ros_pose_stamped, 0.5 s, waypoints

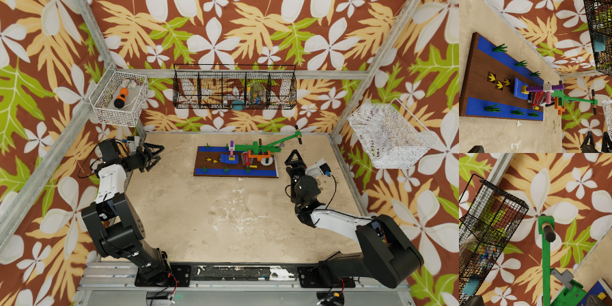R 390 -220 237, 98 -17 7, -4 -55 -84, 70. L 411 354 228, 68 -65 -34, 3 -44 90, 69. Camera -109 64 874, 63 0 -78, 0 -100 1
right_pose: {position: {x: 0.3900, y: -0.2201, z: 0.2367}, orientation: {x: -0.569, y: 0.378, z: -0.670, w: 0.291}}
right_gripper: {position: 0.0699}
left_pose: {position: {x: 0.4107, y: 0.3544, z: 0.2279}, orientation: {x: 0.792, y: 0.205, z: 0.302, w: 0.488}}
left_gripper: {position: 0.0692}

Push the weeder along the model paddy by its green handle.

right_pose: {position: {x: 0.3884, y: -0.2182, z: 0.2355}, orientation: {x: -0.577, y: 0.372, z: -0.666, w: 0.291}}
left_pose: {position: {x: 0.4105, y: 0.3546, z: 0.2278}, orientation: {x: 0.793, y: 0.206, z: 0.302, w: 0.488}}
left_gripper: {position: 0.0697}
